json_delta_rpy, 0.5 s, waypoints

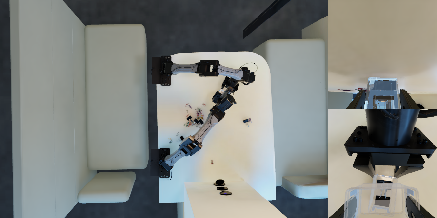R 368 147 99, 28 52 -81, 88 -47 0, 68. L 395 182 29, -28 -48 -83, 87 -50 -1, 47. Camera -43 46 2005, 2 0 -100, 100 1 2

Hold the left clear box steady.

{"right": {"position": {"x": 1.1, "y": -2.8, "z": -17.8}, "rotation": {"roll": -1.5, "pitch": 1.3, "yaw": -1.2}, "grip": 0.69}, "left": {"position": {"x": -0.2, "y": 0.0, "z": 0.0}, "grip": 0.48}}
